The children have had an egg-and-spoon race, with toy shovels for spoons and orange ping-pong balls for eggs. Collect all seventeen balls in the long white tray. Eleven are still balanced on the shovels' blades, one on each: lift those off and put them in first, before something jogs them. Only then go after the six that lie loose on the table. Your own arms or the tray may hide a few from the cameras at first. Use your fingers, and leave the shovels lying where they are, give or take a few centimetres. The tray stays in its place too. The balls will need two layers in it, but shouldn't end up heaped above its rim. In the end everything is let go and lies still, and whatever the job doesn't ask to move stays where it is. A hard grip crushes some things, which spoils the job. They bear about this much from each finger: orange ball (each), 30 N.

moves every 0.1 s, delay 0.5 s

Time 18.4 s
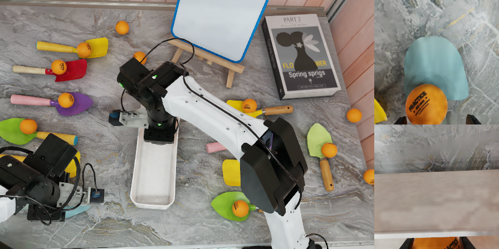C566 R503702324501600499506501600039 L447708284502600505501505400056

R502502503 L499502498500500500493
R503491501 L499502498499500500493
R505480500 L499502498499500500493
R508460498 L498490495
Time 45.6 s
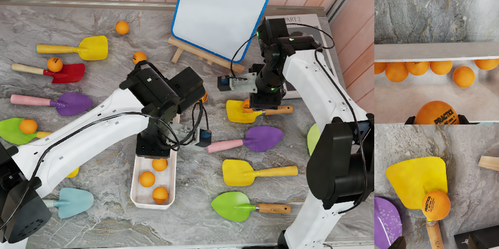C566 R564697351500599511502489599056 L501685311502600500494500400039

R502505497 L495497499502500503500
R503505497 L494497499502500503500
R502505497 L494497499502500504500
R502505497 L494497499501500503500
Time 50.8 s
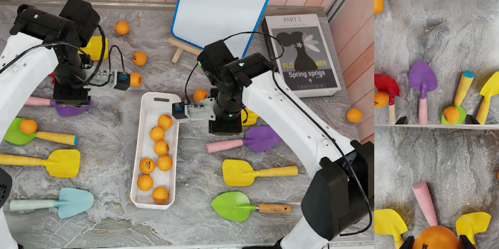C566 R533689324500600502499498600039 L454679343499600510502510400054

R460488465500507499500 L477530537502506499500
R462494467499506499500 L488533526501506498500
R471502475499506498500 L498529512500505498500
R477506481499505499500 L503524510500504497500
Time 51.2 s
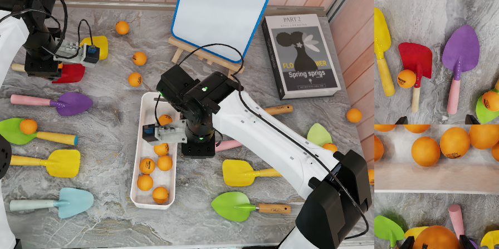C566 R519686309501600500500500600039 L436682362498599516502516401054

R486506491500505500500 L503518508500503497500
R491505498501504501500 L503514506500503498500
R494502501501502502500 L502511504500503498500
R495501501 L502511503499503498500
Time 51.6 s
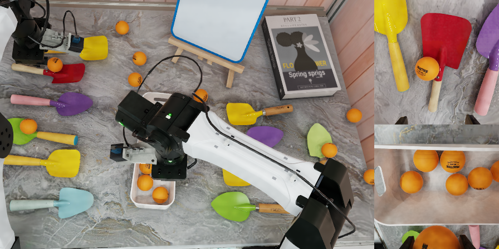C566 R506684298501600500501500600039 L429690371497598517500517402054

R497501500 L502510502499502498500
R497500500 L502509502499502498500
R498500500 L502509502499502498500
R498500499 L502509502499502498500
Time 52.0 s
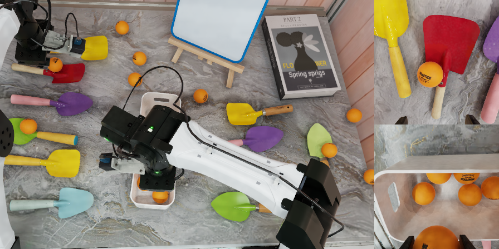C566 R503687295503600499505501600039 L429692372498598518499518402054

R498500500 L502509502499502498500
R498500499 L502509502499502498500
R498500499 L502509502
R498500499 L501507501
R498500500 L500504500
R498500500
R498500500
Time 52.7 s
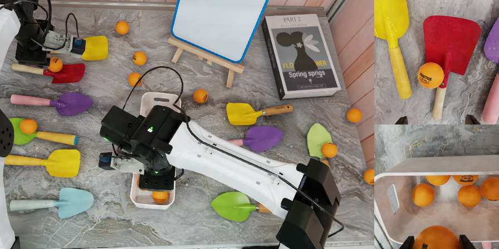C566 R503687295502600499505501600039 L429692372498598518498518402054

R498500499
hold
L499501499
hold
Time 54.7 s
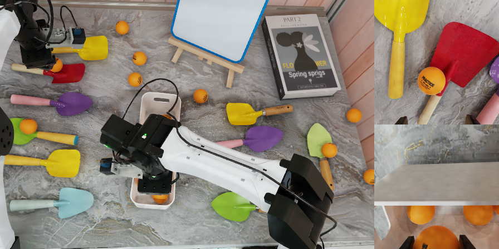C566 R503698295504600498505502600039 L429695373502598518531516407054

R498506507501499501506 L501516511502492498500
R501503505 L500509509502495499500
R503489504 L500506507502496499495
R505477503 L500505505501497500495
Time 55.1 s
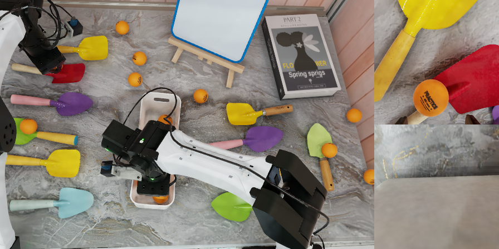C566 R501705296503600499506501600041 L430705375504599516565510425054

R510456503 L500504504501497500493
R516437502 L500503502500498500493
R536429504502505501500 L500503502500498500493
R555429504502509501500 L500503502500498500493
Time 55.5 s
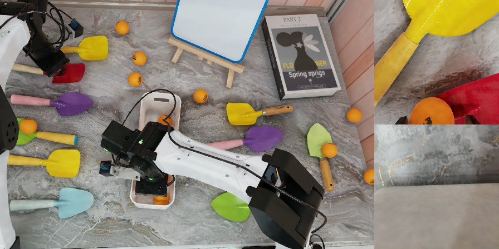C566 R500706297502600499506501600050 L430710377504599517570509429053

R575448506501514499500 L500503502500498500493
R584465507501517498500 L500503502500498500495
R588485506500520496500 L500492498
R586494507501520496500 L500479495
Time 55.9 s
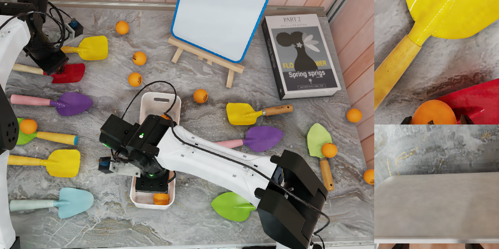C566 R501698297502600499506501600050 L430710377504598517571509430044

R583498509503521497500 L508461485500503501500
R581498511504522498500 L516443476500507501507
R580498512505523499505 L535432466502513502500
R579498514506522499505 L551425459504519502500
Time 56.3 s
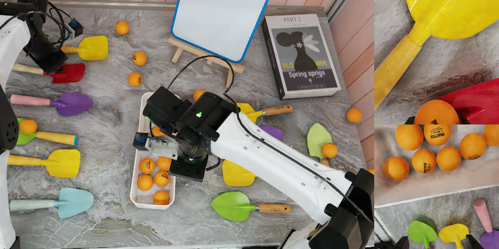C566 R522682301500600501524499597050 L430710377504598517571509430039

R578499514506522499500 L568434453504525502500
R577500514506521498500 L572450449502527503500
R577500515506519498500 L569465448501528504500
R577500514506518498500 L565472449501528504500
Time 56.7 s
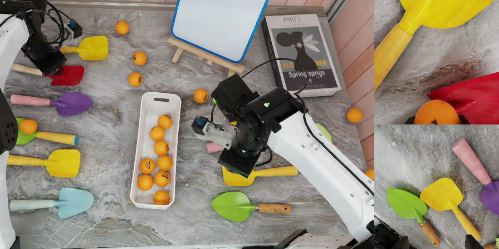C566 R549683305502600500551499586050 L431706373504599514571506430039

R577503515506516498500 L564471450502528504500
R576506517505515499500 L564467452504528503500
R569510520506512499500 L564467452504527503500
R564513522507509498500 L563468452505526503500
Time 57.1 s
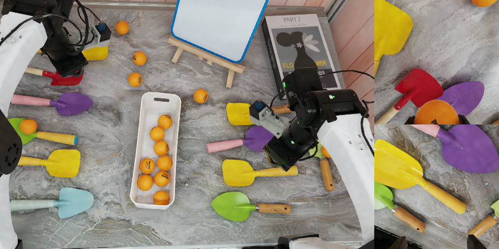C566 R578684310503600501578497563054 L455688360508599515549509413039

R545518520507505498500 L559472457505522502500
R531521519506503498500 L556479462505518502500
R518517515506500498500 L540495474505513502500
R510515510505499498500 L526512486503509503500
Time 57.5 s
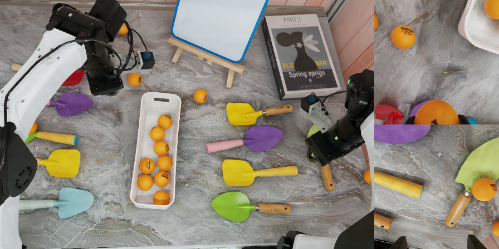C566 R600688312503600501590497544054 L476685347510599512525509404039

R506508506503498499500 L511520496502504504500
R505502505503499499500 L504519504503501503500
R504499504 L503510505503501502500
R504498502 L502502505504501501500
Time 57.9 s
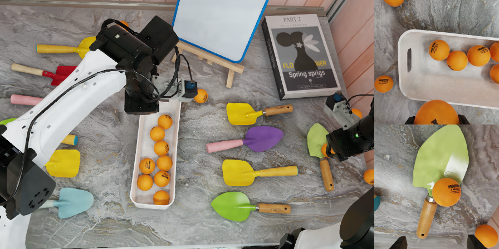C566 R614695317504600504594495535054 L498679334514598512501512401039

R503498501 L502498504504501500500
R503498500 L502497503504501501500
R503498500 L501497501503501501500
R503498500 L500497501503501501500
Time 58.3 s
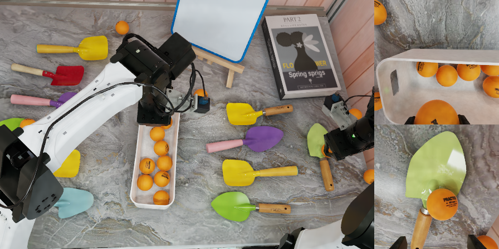C566 R614699319504600506593494535054 L502685331512599510496511401039

R503498500 L500496501503501501500
R503498499 L500497501503501501500
R503498499 L500497501
R502498500 L499497501
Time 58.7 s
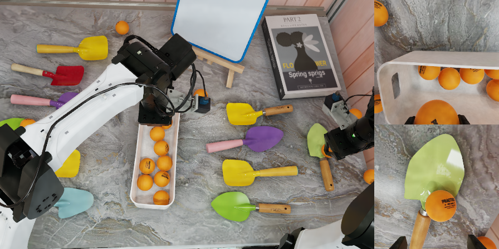C566 R615699319504600506593494535054 L503686332512599511496512401039

R501498500 L499497500
R501498500 L500497500
R501498500 L500496500
R501498500 L500496500
R501498500 L499496500
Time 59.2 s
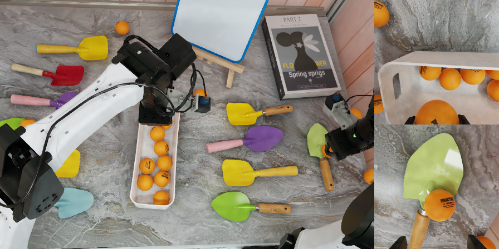C566 R615699319504600507593494535054 L503686332512599512496512401039

R501498500 L499496500
R501498500 L499496500
R501498500 L500496500
R501498500 L500495500
R501498500 L499495501
L499495501
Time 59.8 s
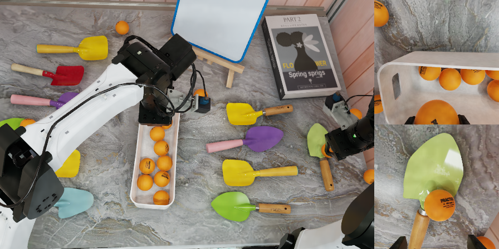C566 R615699319504600507593494536054 L503686332512599511496512401039

L499495501
L500495500
L500495500
L499495500
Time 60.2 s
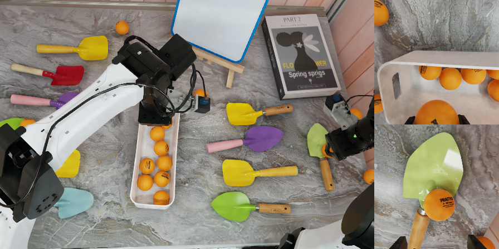C566 R615699319504600507593494536054 L503686332512599512496512401039

L500496500
R500509503 L503507504503501499500
R501519505 L505518509504501498500
R501529506 L507527511504501498500
R501535506 L510527514505501497500
R502534507 L511522513505501497500
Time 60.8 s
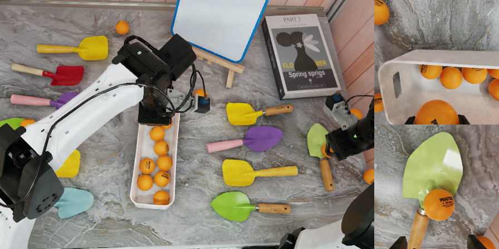C566 R615699319504600507593494536054 L503686332511599512496513401039

R502530506 L510521511504501498500
R502521506500500500495 L507516509503501499514
R500516504499500500495 L505511507503501499511
R499513502499500501493 L503506505502501499506
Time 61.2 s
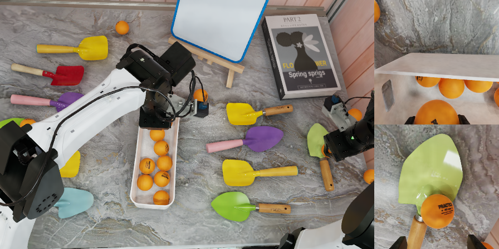C566 R616704320505600508593493536054 L503694333512598513496513401039

R498511500498500501493 L502504503
R498511498497500501493 L500490500
R497511498497500501493 L497478497
R497511497497500502493 L486459492
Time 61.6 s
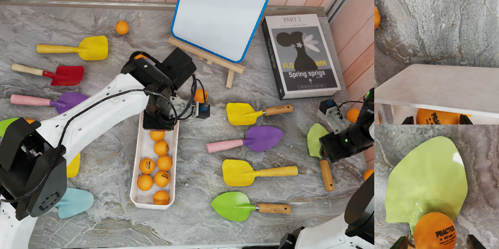C566 R617709321505599509593492536051 L505699335514598515496515401047

R497510497497500502495 L476440489501501501500
R496498494496500502500 L453435487501501502500
R494486493496500502500 L433436487502501502500
R483467488496496501500 L416455487500502504500
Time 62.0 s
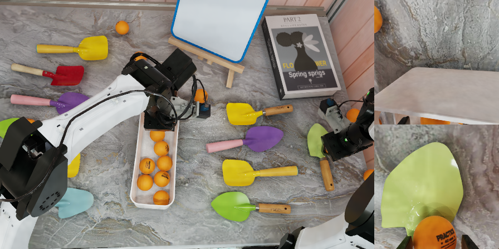C566 R617709322506599510593491535042 L506700336514598515496516401050

R473449486497492500500 L409476485498503506500
R452446481497487500500 L411493486496505507500
R435454476495483500500 L415500487496506507500
R423473470491480501500 L418500488497507505506
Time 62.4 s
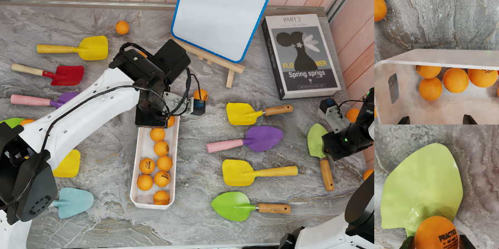C566 R617709322506599510593491536039 L499688333513598515496516401050

R420485467489479500500 L419497488498508505506
R420494465489479499500 L420499489499508504505
R422497466489480498500 L422502490499509504500
R425497468491480497500 L429512492499509504500
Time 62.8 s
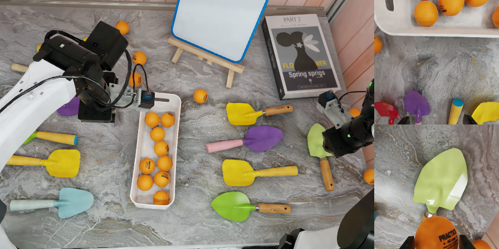C566 R608694320506599513589489544039 L469681331507599513498514401050

R428497471492481497500 L437518496499509503500
R429495473493481497500 L460525501501509502500
R428492478495481497500 L478528506502509502500
R427493481495481496500 L493524508502508501500
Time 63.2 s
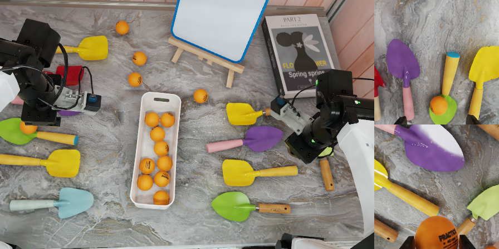C566 R580687314502599511571491569039 L441683328502600510498510400056

R426494481495482496500 L499519509502506501500
R426495481496483496500 L500510507502504501500
R426496481497484497500 L501505503
R430499481497487497500
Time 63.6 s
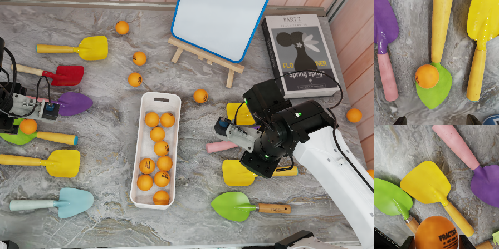C566 R553685304499600505547496588039 L421690326499600506496506400056

R435502482497489497500 L501502498
R449509486497493496500 L500502497
R460514488497495496500 L500501497
R479517492498499496500 L500501497
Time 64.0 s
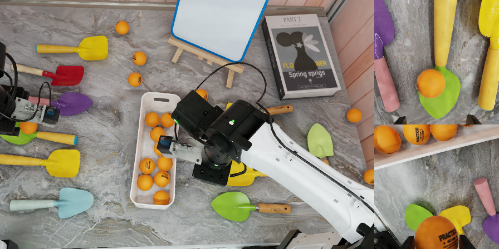C566 R526682298499600503521497598039 L420696328499600509491508401056

R489518495498500497500 L501501497
R495513498 L501501497
R497512498499501497500 L501501497
R499511498499501497500 L501501497
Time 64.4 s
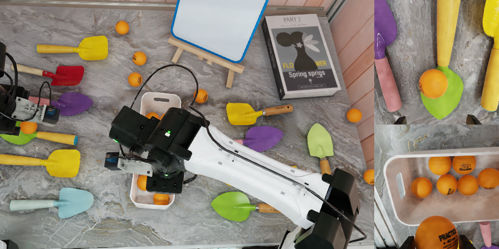C566 R505682293498600502506499600039 L420696329499600510491509401056

R499511498499501496500 L500501497
R500511498499501496500 L500501497
R500511497499501496500 L500501497
R500511497499501496500 L500501497
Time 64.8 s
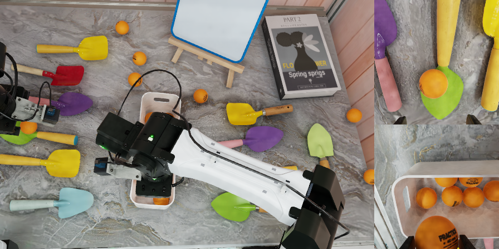C566 R501684292499600500504500600039 L420696329499600510491509401056

R500511498499501496500 L500501497
R500511498499501496500 L500501497
R500511497499501496500 L500501497
R500511497499501496500 L500501497
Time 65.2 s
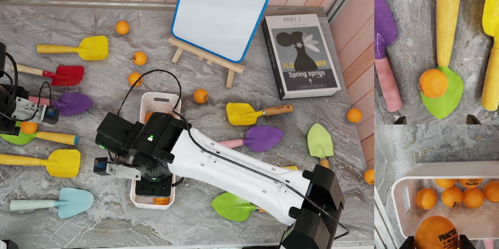C566 R501684292499600501505500600039 L420696329499600509490509401056

R500511498499501496500 L500500498
R500511498499501496500
R500511497499501496500
R500511497499501496500
R500511497499501496500
R500511497499501496500
R500511497499501496500
R500510498499501497500
R500506499
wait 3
R499510502 L501512501
R497520502 L503523504
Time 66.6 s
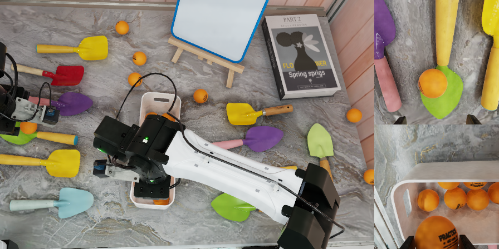C566 R501686291501600499505501600039 L420696329499600509490509401056

R496529503 L503533506
R494532504 L503535511
R492526505 L502528514503499500500
R492520505 L502521515505499500500
R493512505502500502511 L502513513505499500495
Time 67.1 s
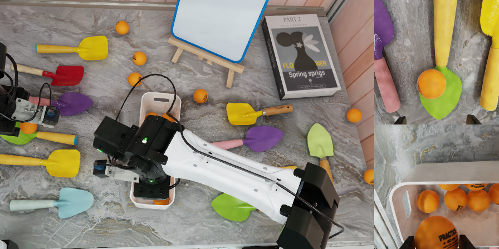C566 R501689291502600499506501600039 L420698327499600507490507401056

R495508504502500502511 L502509510504499500495
R497504503501500501508 L501504509503499500493
R499502502 L501503507503499500493
R502489501 L501502505502499500493
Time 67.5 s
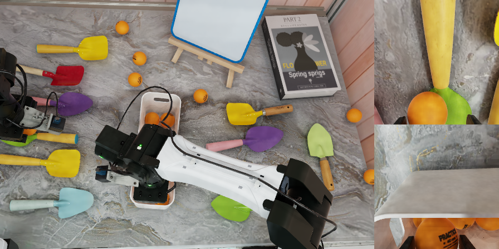C566 R500698291503600498506501600039 L420708328499600505489505401056

R504477500 L502501504502499500493
R517462508501504500500 L502501504502499499493
R531449515502509500500 L502501503502499499493
R553450525504517501500 L502489501502499499495
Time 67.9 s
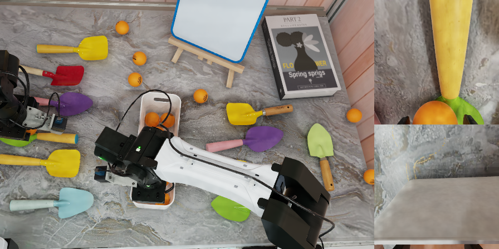C566 R499700292501600499506501600049 L420711330499600507489506401049

R568454535505525501500 L502478498
R577467538506530501506 L511458495
R579480538505532499506 L520440493503499499500
R578489537505533499505 L541433492504498498507
